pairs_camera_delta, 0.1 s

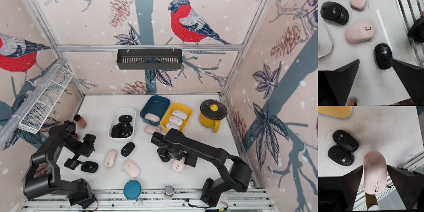R 109 272 764, 28 54 79, 88 18 -44, 54. L -389 280 814, 25 68 69, -33 73 -60, 74. Camera 878, 0 -65 -76

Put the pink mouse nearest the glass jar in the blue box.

R: position x=-14 y=-61 z=+15 rotation rx=+0.7 ry=-10.7 rz=-7.7 grip=-10 | L: position x=-17 y=+30 z=-14 rotation rx=-2.0 ry=-6.3 rz=-8.7 grip=-1
